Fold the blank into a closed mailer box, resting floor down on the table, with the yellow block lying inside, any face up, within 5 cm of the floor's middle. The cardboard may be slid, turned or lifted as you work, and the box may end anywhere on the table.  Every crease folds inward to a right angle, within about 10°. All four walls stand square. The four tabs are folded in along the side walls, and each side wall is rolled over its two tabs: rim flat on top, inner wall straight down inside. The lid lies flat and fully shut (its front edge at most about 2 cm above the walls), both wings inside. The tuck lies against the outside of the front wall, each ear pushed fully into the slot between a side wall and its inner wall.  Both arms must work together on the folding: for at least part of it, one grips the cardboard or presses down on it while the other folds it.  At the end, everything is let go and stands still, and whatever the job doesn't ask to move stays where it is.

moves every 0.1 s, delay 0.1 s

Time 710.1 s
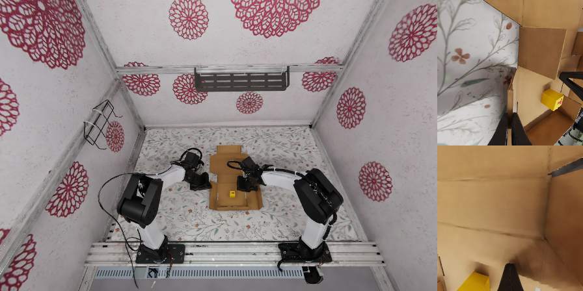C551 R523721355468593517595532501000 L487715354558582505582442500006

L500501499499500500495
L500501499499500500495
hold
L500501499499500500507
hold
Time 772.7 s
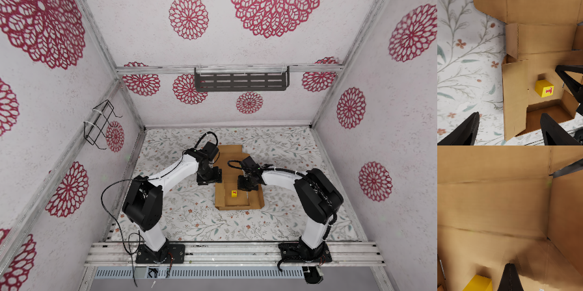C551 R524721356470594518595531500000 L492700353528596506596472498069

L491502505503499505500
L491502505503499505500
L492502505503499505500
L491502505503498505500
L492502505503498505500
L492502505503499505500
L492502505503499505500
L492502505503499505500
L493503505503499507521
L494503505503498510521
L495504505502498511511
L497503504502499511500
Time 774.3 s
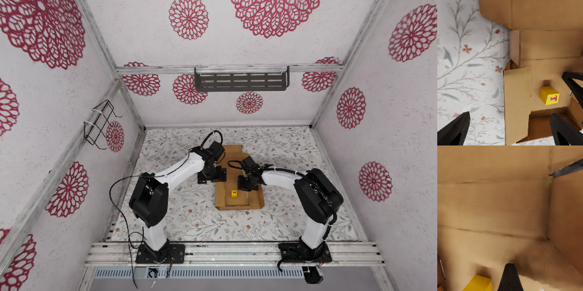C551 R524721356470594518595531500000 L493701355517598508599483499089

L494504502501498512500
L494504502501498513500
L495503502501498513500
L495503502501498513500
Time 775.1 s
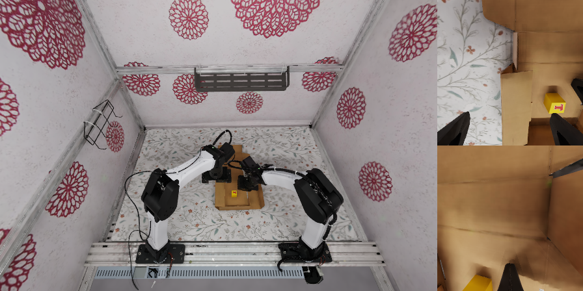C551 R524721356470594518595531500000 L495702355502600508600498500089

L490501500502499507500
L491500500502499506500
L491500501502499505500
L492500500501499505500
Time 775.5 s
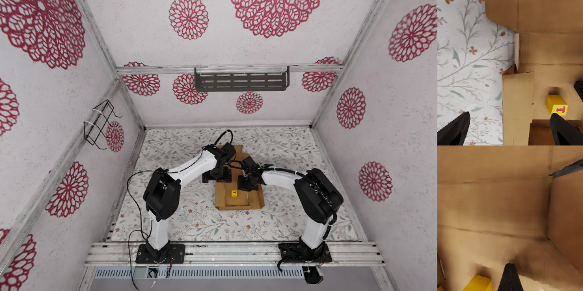C551 R524721356470594518595531500000 L495703355499600508600501500089

L492501500501500505500
L492500500501500505500
L493503501501500505500
L494506501501500505500
L495509501501500505500
L496512501502500505500
L496511501502500504500
L496512501502499504500
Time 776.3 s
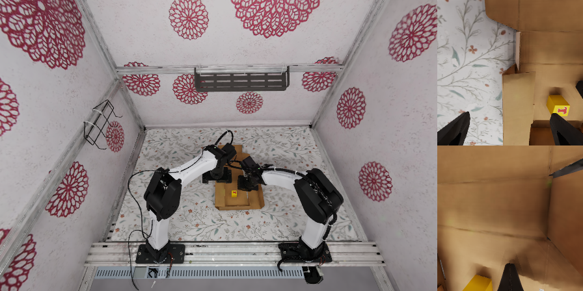C551 R524721356470594518595531500000 L495704355499600508600501500089

L496513501501499505500
L495513500501499505500
L494511500501500505500
L493508500501500505500
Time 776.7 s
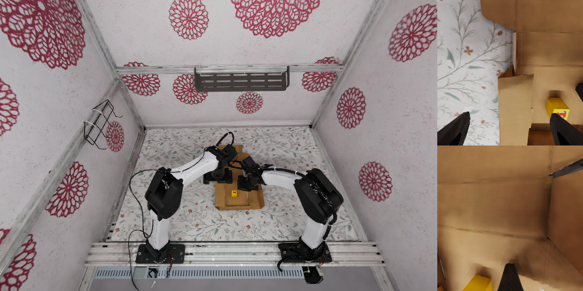C551 R524721356470594518595531500000 L496705355499600508600501501089

L492507500501500505500
L492507500501500505500
L492507500501500505500
L492507500501500505500
L492507499501500505500
L492507499501500505500
L493506499501500504500
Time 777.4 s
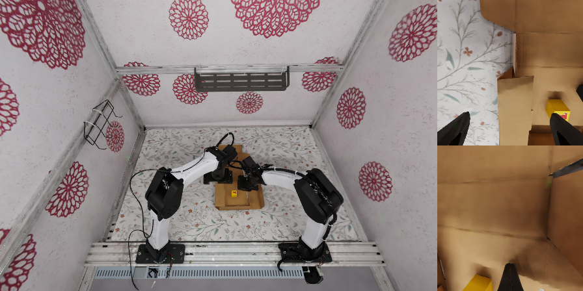C551 R524721356470594518595531500000 L496706356499600509600501501089

L495504500501500504500
L495504500501500504500
L495503500501500503500
L495503500501500503500
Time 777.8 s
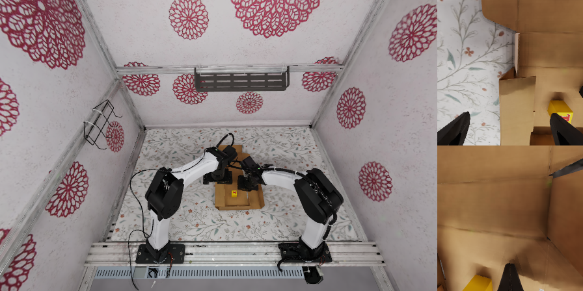C551 R524721356470594518595531500000 L495706356498600509600502500089

L495503500501500503500
L495503500500500503500
L495503500500500503500
L495503500501500503500
L495503500
L495503500
L495507500500500503500
L495511500500500503500
L496514500
L496516500
L497516501
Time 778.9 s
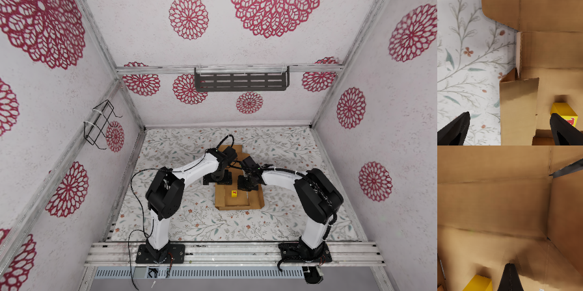C551 R524721356470594518595531500000 L495709355497600508600503500089

L497515501
L498511502
L498510501
L498510502
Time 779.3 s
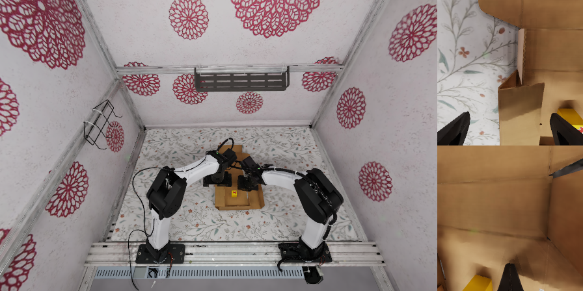C551 R524721356470594518595531500000 L495712355497600508600503500089

L497510501
L497511500
L497512500
L497511500
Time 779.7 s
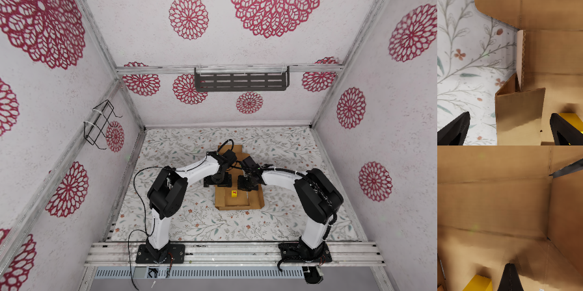C551 R524721356470594518595531500000 L495714355497600509600503500089

L497509500
L497506500
L497504500
L497503500
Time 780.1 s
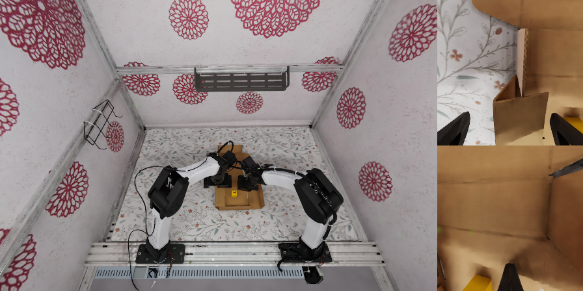C551 R524721356470594518595531500000 L495716355497600509600503500089

L497503500
L497503500
L497503499
L497503499
L497503499
L497502500
L498502500
L498502500
L498502500
L498502500
L498502500
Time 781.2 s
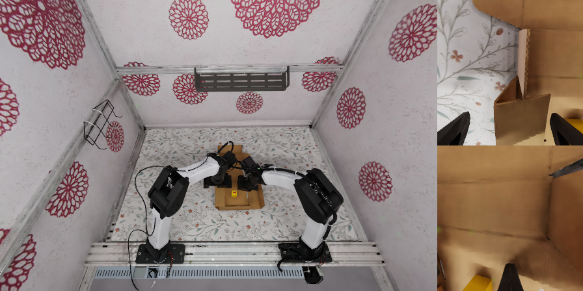C551 R524721356470594518595531500000 L495716356496600509600504501089

L498501500
hold
hold
hold
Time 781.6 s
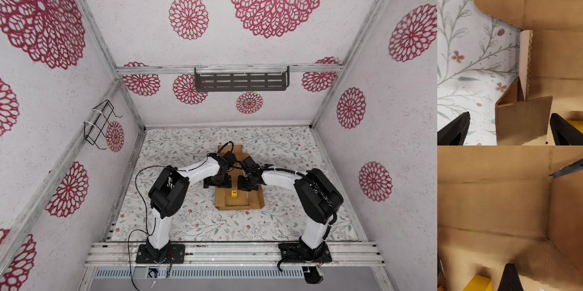C551 R524721356470594518595531500000 L494717356495599509600504501089

L498502499
L498504499
L498505499
L498505500
L498502501
L498500501
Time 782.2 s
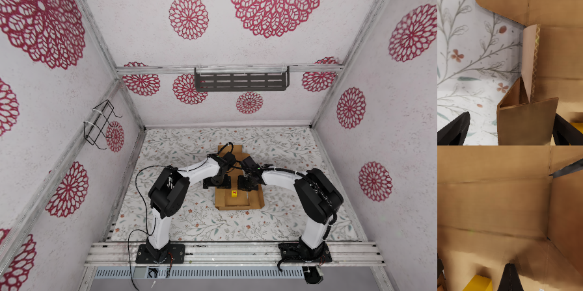C551 R524721356470594518595531500000 L494718355495600509600505501089

L498497501
L498495501
L497494501
L497492501
L497490500
L497489500
L497487500
L496485501
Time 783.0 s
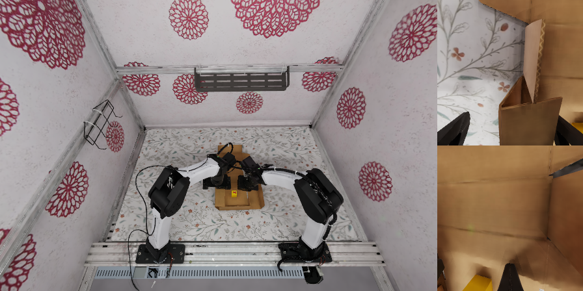C551 R524721356470594518595531500000 L493718355494600508600506501089

L496483502
L497481503
L496479504503500498500
L496476505503500498500
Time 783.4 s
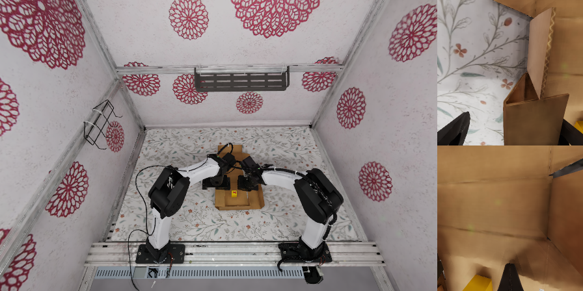C551 R524721356470594518595531500000 L492718354493600506600507500089

L496474506504500497500
L496474506504500497500
L496473507504500497500
L495473506503500497500
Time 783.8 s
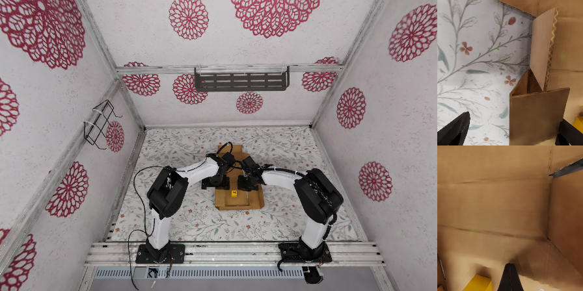C551 R524721356470594518595531500000 L491716353493600507600507500089

L494473506503500497500
L493472506503500497500
L493472506503500497500
L493473506503500497500
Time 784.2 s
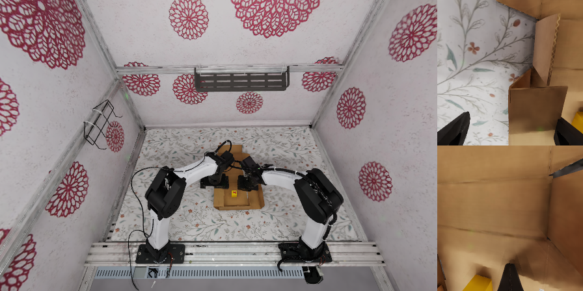C551 R524721356470594518595531500000 L490714353493600507600507500090

L492474505503500497500
L492475505503499497500
L491475505503499497500
L490476504503500497500
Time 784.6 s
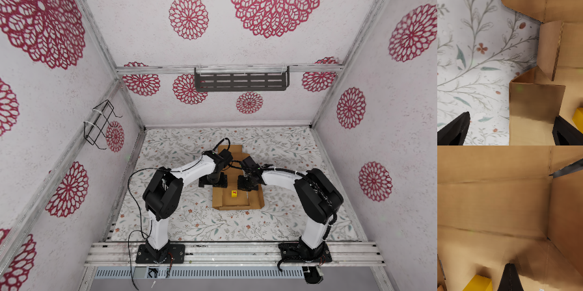C551 R524721356470594518595531500000 L488712354493600507600507500090

L490477504503500497500
L490477504503500497500
L489480502502500498500
L487482502
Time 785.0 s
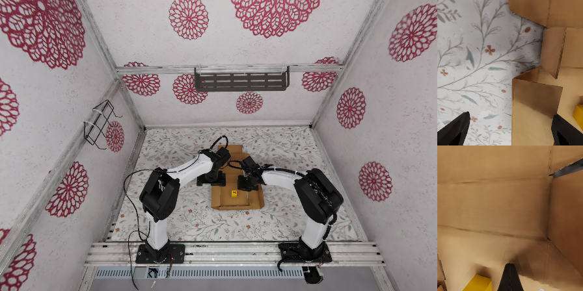C551 R524721356470594518595531500000 L487709355494600508600506500090

L489484501
L488485501
L488486500
L489487499
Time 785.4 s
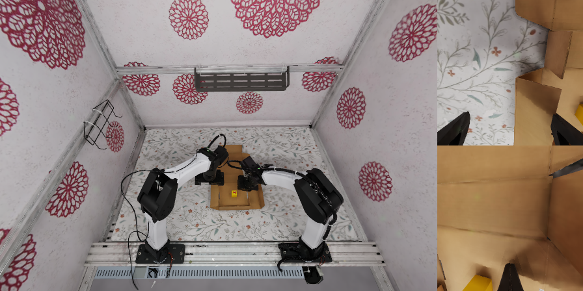C551 R524721356470594518595531500000 L485708355494599508600506500090

L492487499
L494488499
L495488499
L495488499
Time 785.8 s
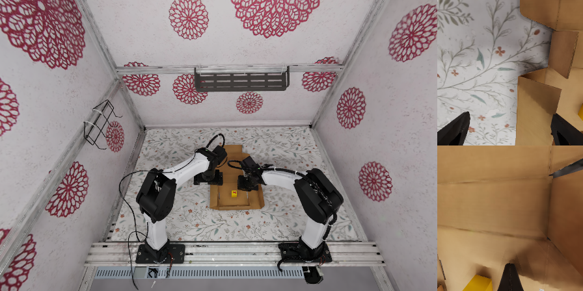C551 R524721356470594518595531500000 L483708355494599508600506500090

L495488500
L495488500
L495488500
L495488500
L495488500
L496489499
L498493499
L499498498
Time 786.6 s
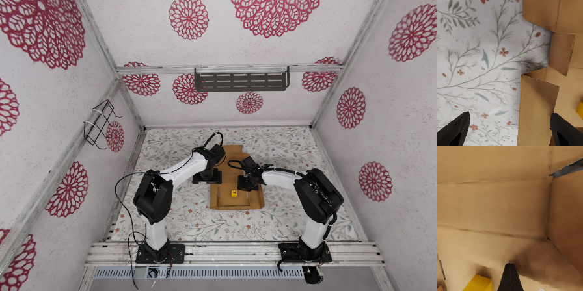C551 R524721356470594518595531500000 L482705355495599509600505500090

L500501498
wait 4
L504501499
L507501499
L510501499500499499500
L512501499
L511504500
L510507500
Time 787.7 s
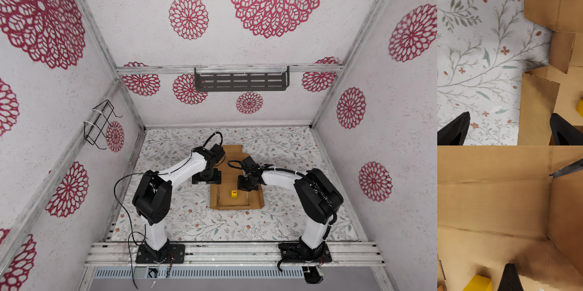C551 R524721356470594518595531500000 L482704355495599509600505501090

L509510501
L508513502
L508517501
L508518501
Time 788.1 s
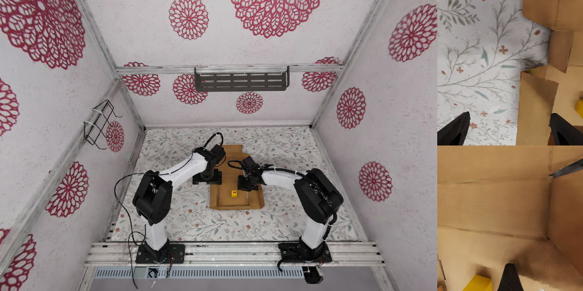C551 R524721356470594518595531500000 L483705355495599509600505501090

L508519501
L508520501
L506518501
L503515501
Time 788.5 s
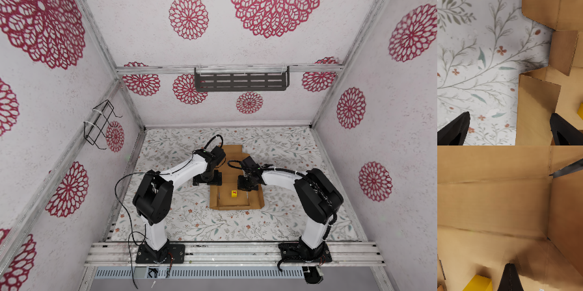C551 R524721356470594518595531500000 L483707355496599510600504501090

L500511501
L498510501
L497508500
L496506500
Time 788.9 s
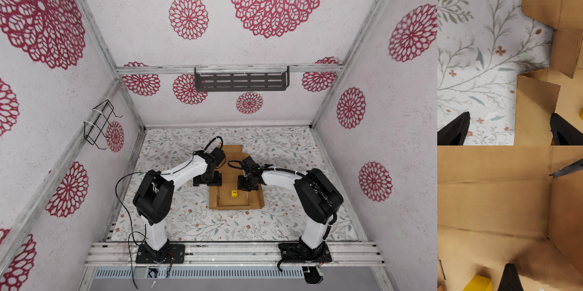C551 R524721356470594518595531500000 L483709354496599510600504501090

L494504501
L494502502
L493501502
L493501502
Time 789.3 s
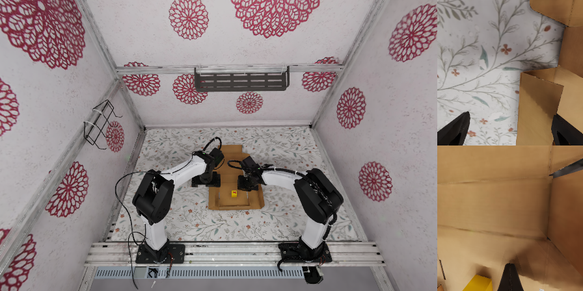C551 R524721356470594518595531500000 L481710354495600508600505501090

L493500502
L493499503
L494500503
L494501503
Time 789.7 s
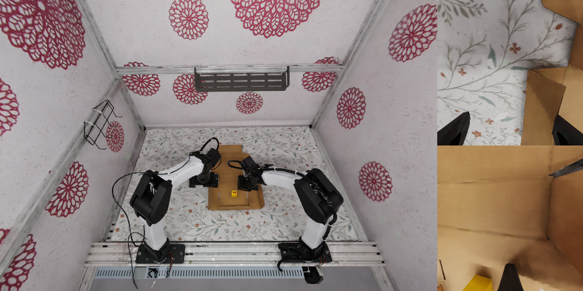C551 R524721356470594518595531500000 L478711354494600508600506501090

L494501503
L494501504
L495501504
L495502504
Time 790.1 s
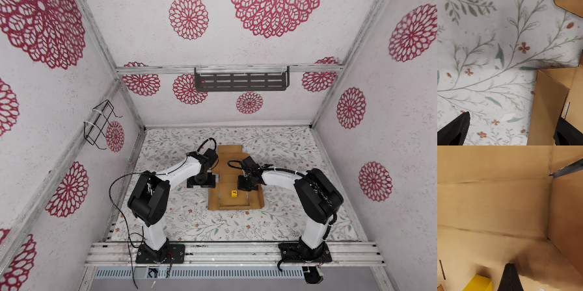C551 R524721356470594518595531500000 L475711353494600507600506501090

L495502504
L495502504
L498501505
L501500505
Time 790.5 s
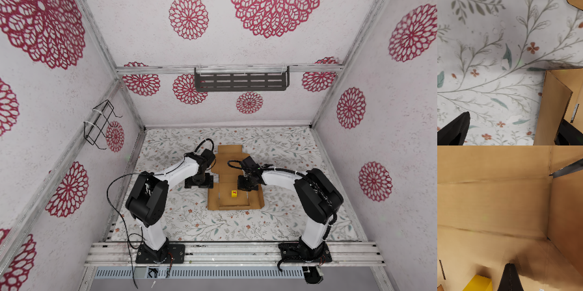C551 R524721356470594518595531500000 L472712353494600507600506501090

L502499505
L502499504
L503499504
L503499504
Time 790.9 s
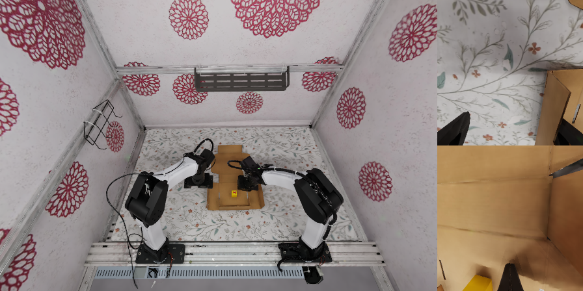C551 R524721356470594518595531500000 L472712353494600508600506501090

L503499504
L503499504
L503499504
L503499504
L503499504
L502499504
L502499503
L501500502
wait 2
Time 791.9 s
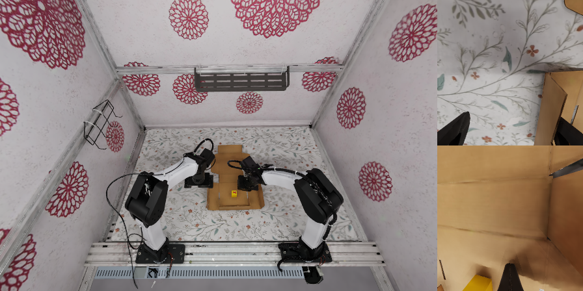C551 R524721356470594518595531500000 L472712354495600509600505501090

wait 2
L506500500501500499494
L513500500502500499494
L519501500503501498488
L522501500503501498488
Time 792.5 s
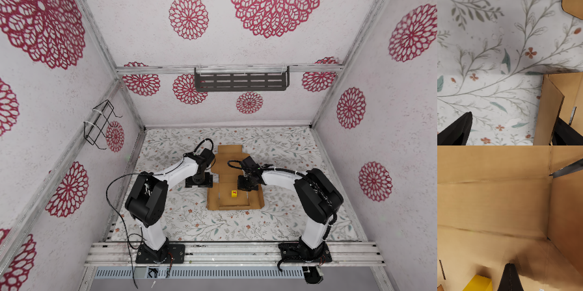C551 R524721356470594518595531500000 L473712354496599510600504501082

L520501498506501498488
L516501497508500498488
L512501495511499499488
L511498497513498499488
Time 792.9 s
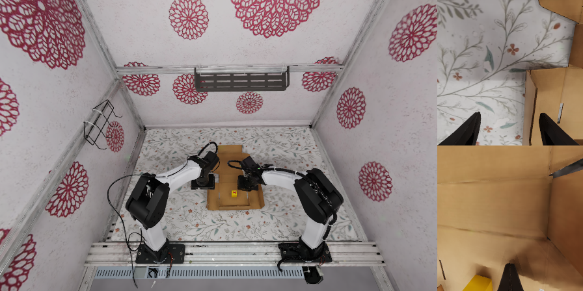C551 R524721356470594518595531500000 L478713353498599514600502499064

L511497499514498499488
L511497501514498499488
L508498499514498500488
L507499498515498500488
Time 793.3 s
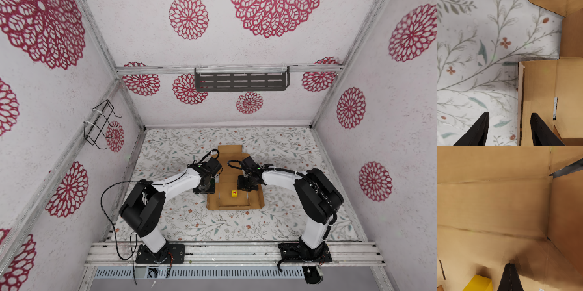C551 R524721356470594518595531500000 L480713350500597524600501498046

L505498497516497500491
L505498497516497500495
L505497498516497500500
L504497498516497500500
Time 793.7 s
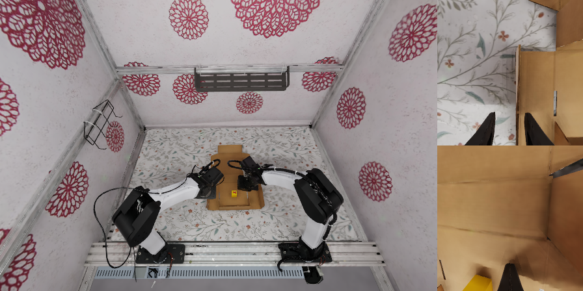C551 R524721356470594518595531500000 L481714346499594535600501498034

L504496498516497500500
L504496499515497499500
L504495501514497499500
L503496502513497499500
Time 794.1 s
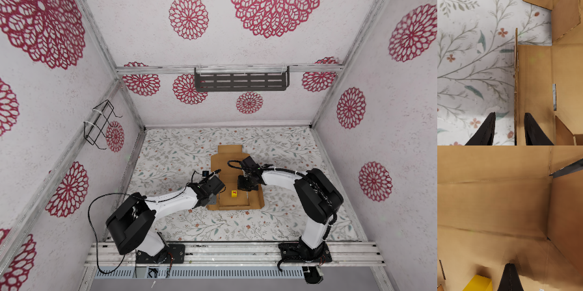C551 R524721356470594518595531500000 L481714343499589546600502498034

L503496501513497499500
L503496500512497500500
L504496501510497500500
L503495504507497499500
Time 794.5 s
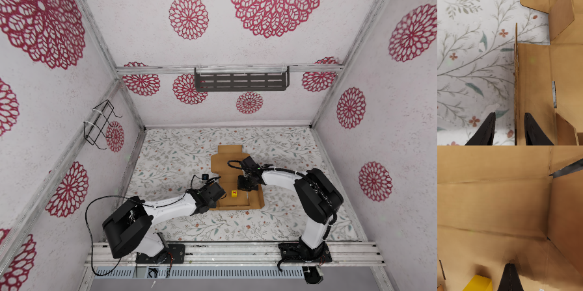C551 R524721356470594518595531500000 L481714341499585553600502498034

L502496505506498499500
L501497504504498500500
L501497504504498500500
L502497504504498500500
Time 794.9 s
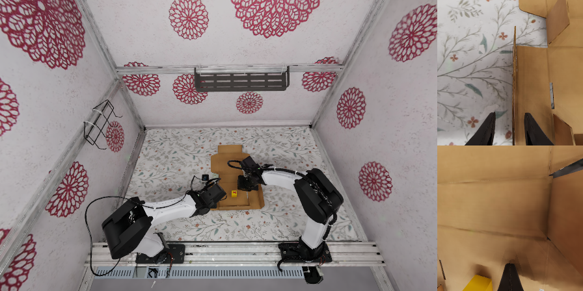C551 R524721356470594518595531500000 L482714342500583555600501499034

L502497504503499500500
L502497504503499500500
L502497503503499500500
L502498503503499500500
L502498503503499500500
L502498503503499500500
L502498503503499500500
L502498503503499500500
L501498503
L501499501
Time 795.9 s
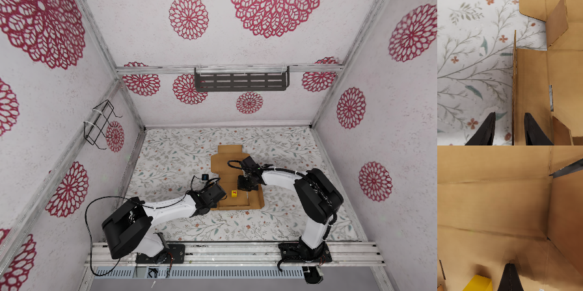C551 R524721356470594518595531500000 L482713342499582557600501500034

hold
hold
hold
hold
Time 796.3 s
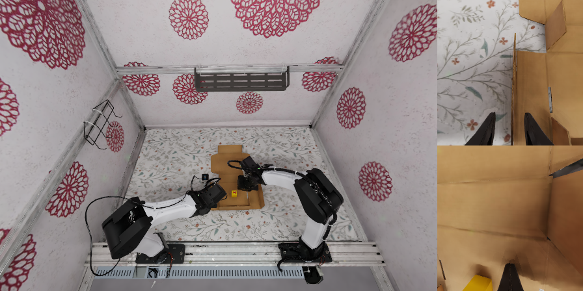C551 R524721356470594518595531500000 L482713343499582558600501501034

L501501500500500501495
L502501501500500501495
L502501501500501501492
L503501501500501501492
L503501501499501501492
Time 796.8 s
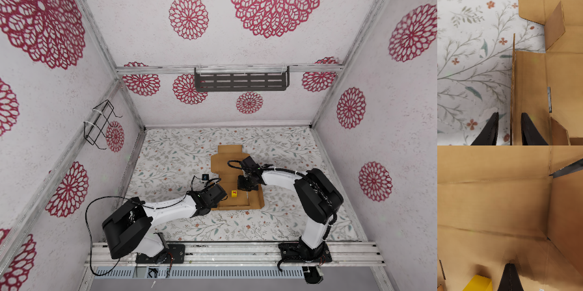C551 R524721356470594518595531500000 L482713343499581558600501501025

L503501501499501501492
L502501501499501501492
L502501501499501501492
L502501501499501501493
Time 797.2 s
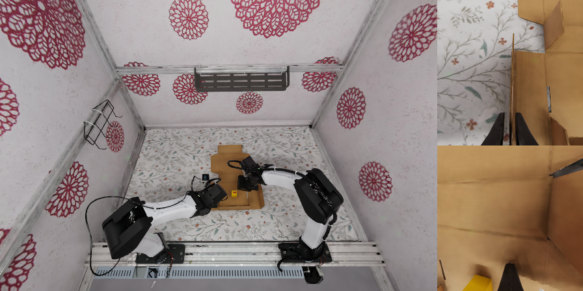C551 R524721356470594518595531500000 L482713343499581558600501500014

L502501501499501501495
L502501501499501501495
L502501501499500500495
L502500501
